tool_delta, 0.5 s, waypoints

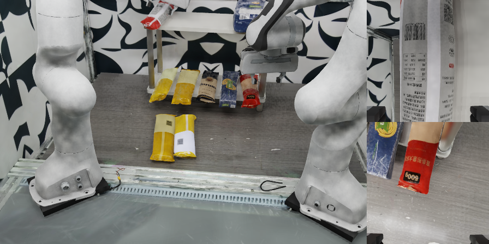R 298 615 1234, 0 100 -1, 99 0 12, 77. L -89 420 1463, -30 95 12, 94 31 -16, 77. Camera 826, 0 54 84, 100 0 0

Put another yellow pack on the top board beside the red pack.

R499500500499501501501 L390560483492502494501
